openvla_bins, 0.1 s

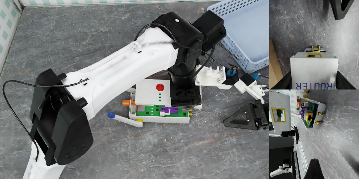R 251 87 676, -88 27 40, 46 22 86, 0. L 135 8 655, 26 43 86, -6 90 -43, 72. Camera 713, -9 -47 -88

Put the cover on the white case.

128 129 128 127 129 129 0 128 128 128 129 128 128 170
